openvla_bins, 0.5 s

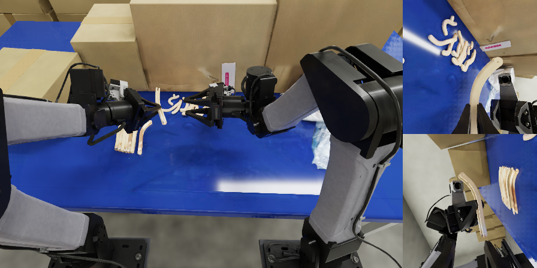R -31 -73 588, -99 -4 15, 6 77 63, 37. L -126 -71 615, 66 -18 73, 44 -69 -57, 9. Camera 562, -1 -60 -80

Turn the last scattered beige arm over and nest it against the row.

141 124 128 127 127 128 105 113 141 138 118 79 181 0
